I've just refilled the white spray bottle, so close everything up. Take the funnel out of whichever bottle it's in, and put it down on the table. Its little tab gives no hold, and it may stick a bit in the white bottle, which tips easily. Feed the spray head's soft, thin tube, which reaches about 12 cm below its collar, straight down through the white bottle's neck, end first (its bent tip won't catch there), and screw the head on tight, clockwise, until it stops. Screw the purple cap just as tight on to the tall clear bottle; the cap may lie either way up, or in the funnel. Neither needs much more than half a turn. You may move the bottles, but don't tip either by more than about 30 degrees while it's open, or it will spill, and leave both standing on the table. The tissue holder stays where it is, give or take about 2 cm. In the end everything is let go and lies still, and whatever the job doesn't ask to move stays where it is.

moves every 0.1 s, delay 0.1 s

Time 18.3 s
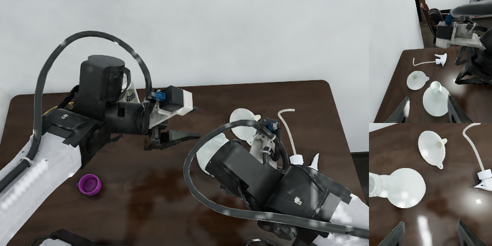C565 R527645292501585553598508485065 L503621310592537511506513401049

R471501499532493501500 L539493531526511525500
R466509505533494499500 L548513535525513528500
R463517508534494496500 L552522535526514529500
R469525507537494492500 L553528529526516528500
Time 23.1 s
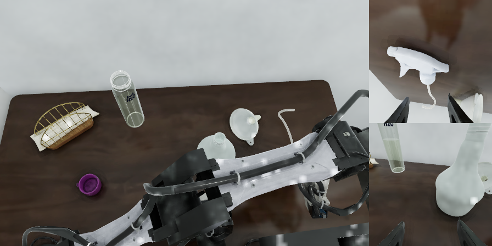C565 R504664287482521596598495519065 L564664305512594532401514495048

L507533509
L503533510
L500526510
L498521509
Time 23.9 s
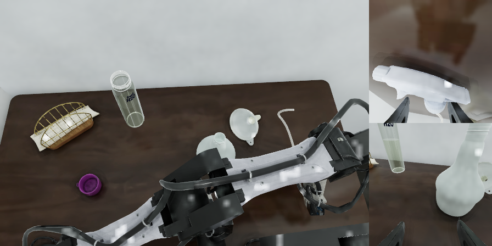C565 R504664287482521596598495519065 L568673308514593533401516496048

L493514503499500503492
L494513503499500502492
L494512503499500502484
L493512502499500503484
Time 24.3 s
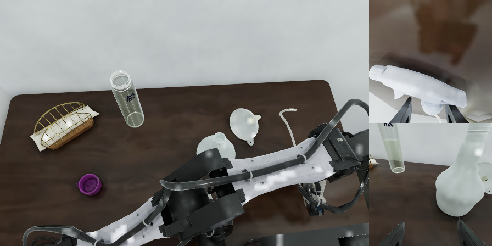C565 R504664287482521596598495519065 L568674308514593533401516496035

L493510502499499502484
L493510502499499502484
L493510502499499502492
L493510502499499502492
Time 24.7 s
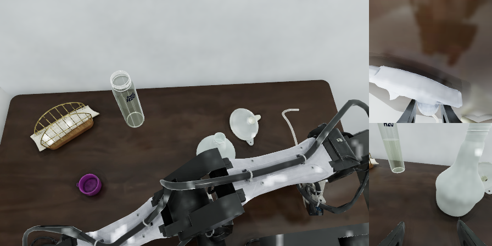C565 R504664287482521596598495519065 L568674308513593533401516496030

L493510502499499502492
L493510502
L493510502499499503490
L493510502499499503490
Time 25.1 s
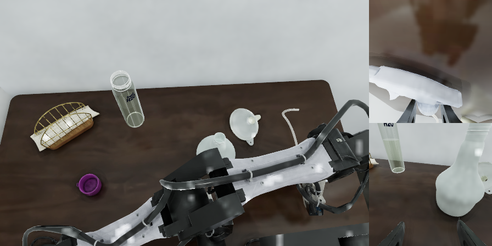C565 R504664287482521596598495519065 L568674308514593533401516496030

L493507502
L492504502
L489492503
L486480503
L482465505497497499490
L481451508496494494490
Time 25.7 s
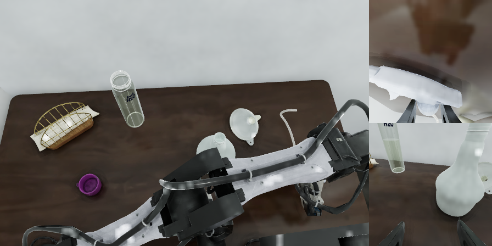C565 R504664287482521596598495519065 L564673307509594532401511495030

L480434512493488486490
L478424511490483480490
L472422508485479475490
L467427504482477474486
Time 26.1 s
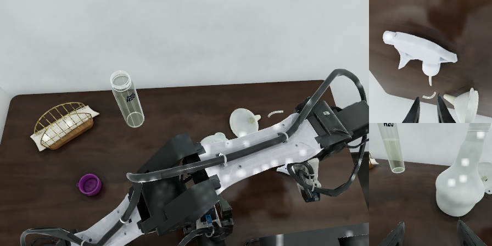C565 R504664287482521596598495519065 L555655313517594528405523480020

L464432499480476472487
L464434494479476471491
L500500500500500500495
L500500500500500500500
